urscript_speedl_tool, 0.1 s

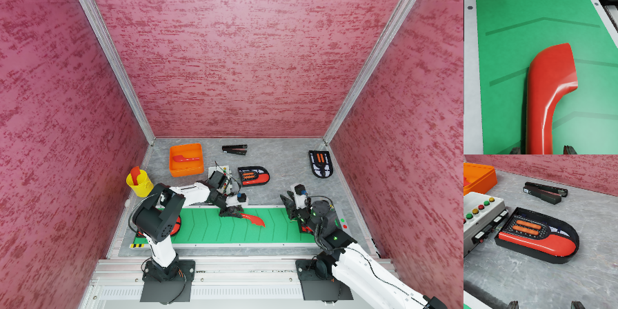R 237 721 373, -44 31 84, 88 -2 47, 34. L 48 820 335, 77 59 -24, -20 -13 -97, 28. Camera 892, 1 77 64, 100 -1 0

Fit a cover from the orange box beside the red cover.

speedl(in_tool([0.000, 0.000, 0.000, 0.00, 0.00, 0.00]), a=5) # right
rq_move(161) # right
speedl(in_tool([0.000, 0.000, 0.000, 0.03, -0.04, -0.02]), a=5) # left
rq_move(180) # left
